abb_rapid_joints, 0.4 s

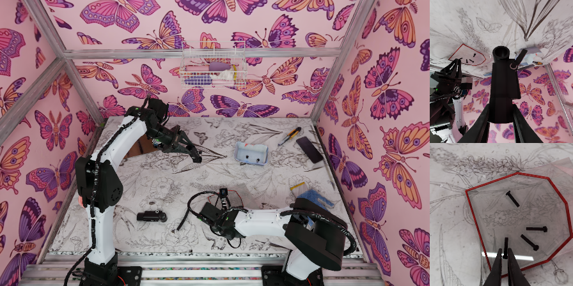R joints 62 90 40 -23 27 53, 205 -84 17, 51 1 -86, 7 -100 2, 7. L joints -17 124 120 -72 47 -96, 406 51 194, -6 -76 -65, 96 -22 17, 30. Camera -116 -51 884, 62 0 -78, 0 -100 -1
T_ROB_R: MoveAbsJ [62.1,90.1,40.5,-23.0,27.3,53.0], vmax, fine, tool0;
T_ROB_R: g_MoveTo 6.8;
T_ROB_L: MoveAbsJ [-17.3,124.3,120.1,-71.8,47.2,-95.8], vmax, fine, tool0;
T_ROB_L: g_MoveTo 30.0;

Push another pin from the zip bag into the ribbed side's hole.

T_ROB_R: MoveAbsJ [62.2,83.8,44.7,-32.2,27.4,53.7], vmax, fine, tool0;
T_ROB_R: g_MoveTo 0.0;
T_ROB_L: MoveAbsJ [-16.2,125.3,121.2,-80.3,48.0,-92.0], vmax, fine, tool0;
T_ROB_L: g_MoveTo 0.0;
